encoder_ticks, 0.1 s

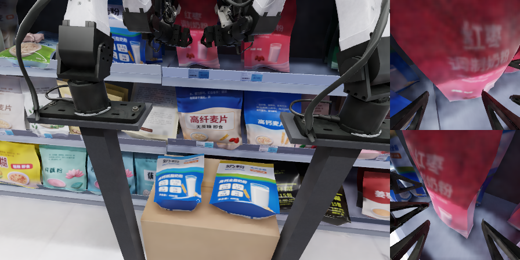R joints 28 125 61 43 -7 -1, 484 30 114, 76 54 -35, 57 -82 -2, 92. L joints -4 119 47 50 18 5, 496 162 110, 86 -37 -35, -38 -92 2, 92. Camera -362 3 282, 83 9 -56, 12 -99 1
2363,3470,2738,2539,1972,2033,92,1998,3397,2584,2615,2251,2109,92

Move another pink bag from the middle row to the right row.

2354,3499,2795,2516,1940,2011,91,2017,3420,2632,2580,2334,2154,92
